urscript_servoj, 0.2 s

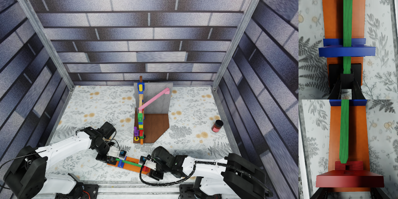R joints 61 70 20 -5 -8 -13, 110 -56 14, 14 56 -81, 97 -23 0, 66. L joints -33 79 43 -51 15 71, 158 150 41, -9 -24 -97, -97 26 3, 17. Camera -122 -53 875, 64 0 -77, 0 -100 0
servoj([1.0627, 1.2282, 0.3504, -0.0860, -0.1427, -0.2315]) # right
rq_move(77) # right
servoj([-0.5834, 1.3711, 0.7518, -0.8860, 0.2549, 1.2355]) # left
rq_move(208) # left

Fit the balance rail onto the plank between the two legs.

servoj([1.0654, 1.2426, 0.3302, -0.1540, -0.1517, -0.2422]) # right
rq_move(188) # right
servoj([-0.6006, 1.3416, 0.7446, -0.8576, 0.2373, 1.1997]) # left
rq_move(255) # left
